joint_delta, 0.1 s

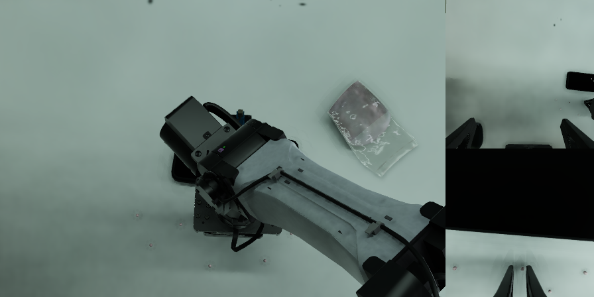R joints 44 104 61 -47 0 44, 219 -17 18, 0 1 -100, 0 -100 -1, 15. L joints 14 77 97 -85 6 12, 270 278 308, 45 0 -89, 1 -100 0, 95. Camera 49 -6 790, 33 1 -94, 4 -100 0

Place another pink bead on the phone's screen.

R504501489502502503499
